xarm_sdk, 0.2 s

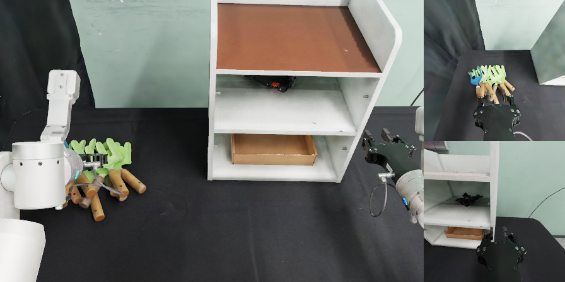R 508 -168 193, 98 3 -19, 4 -100 6, 29. L 484 409 166, 72 7 -69, 6 -100 -4, 38. Camera 0 197 719, 69 -5 -72, -4 -100 3
right.set_servo_cartesian([508.4, -168.3, 193.2, 163.4, -78.5, 18.8])
right.set_gripper_position(359)
left.set_servo_cartesian([484.4, 408.7, 166.0, -177.0, -46.2, 1.1])
left.set_gripper_position(462)

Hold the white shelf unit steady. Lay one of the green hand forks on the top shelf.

right.set_servo_cartesian([511.8, -160.5, 202.8, 169.5, -78.3, 10.9])
right.set_gripper_position(341)
left.set_servo_cartesian([477.1, 419.5, 169.0, -178.4, -43.6, 3.7])
left.set_gripper_position(458)
